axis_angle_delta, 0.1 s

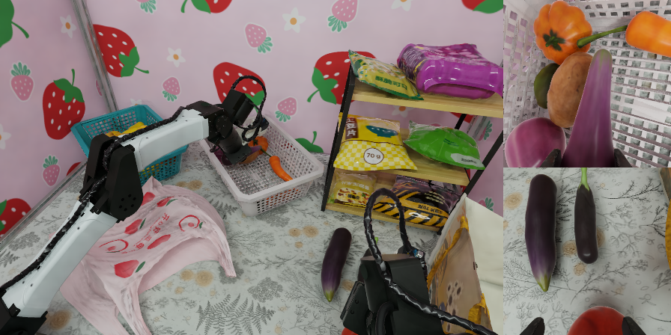R 180 -285 111, 66 -5 -75, -24 -96 -16, 56. L 586 57 82, 59 -4 -80, -57 -73 -38, 36. Camera -106 -143 615, 75 18 -63, 23 -97 0

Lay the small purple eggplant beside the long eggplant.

right position: 0.0 0.0 0.0; gripper: 5.7
left position: -1.0 -1.6 6.2; rotation: -0.43 -0.90 0.07 6.4; gripper: 2.4
